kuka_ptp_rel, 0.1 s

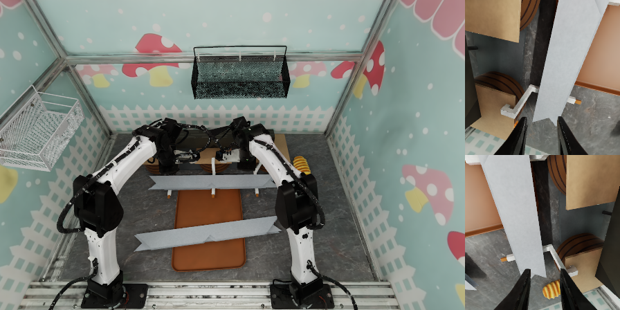R joints 23 121 115 -70 6 -62, 434 -131 146, 26 0 -96, 96 -8 26, 32. L joints -22 117 110 -70 -6 59, 421 160 143, 24 3 -97, -95 -19 -24, 32. Camera -119 -75 894, 63 0 -78, 0 -100 0

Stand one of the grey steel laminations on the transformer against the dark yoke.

R: PTP_REL {A1 0.14, A2 1.66, A3 2.62, A4 -1.77, A5 -0.35, A6 -0.91}
R: GRIP(32.3)
L: PTP_REL {A1 -0.12, A2 1.19, A3 1.67, A4 -0.98, A5 0.37, A6 1.14}
L: GRIP(32.1)
